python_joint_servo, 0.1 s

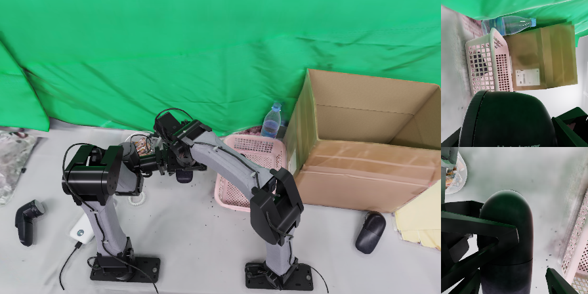R joints 48 106 97 -64 8 40, 289 67 161, 28 11 -95, 14 -99 -8, 69. L joints 3 113 31 80 76 -81, 337 85 125, 28 -96 -2, -11 -6 99, 76. Camera -109 -40 877, 55 0 -84, 4 -100 2
right.servo_j([0.842, 1.858, 1.702, -1.125, 0.140, 0.698])
right.gripper.move(0.069)
left.servo_j([0.045, 1.967, 0.546, 1.400, 1.327, -1.414])
left.gripper.move(0.076)

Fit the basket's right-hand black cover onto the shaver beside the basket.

right.servo_j([0.886, 1.812, 1.679, -1.162, 0.121, 0.731])
right.gripper.move(0.070)
left.gripper.move(0.036)
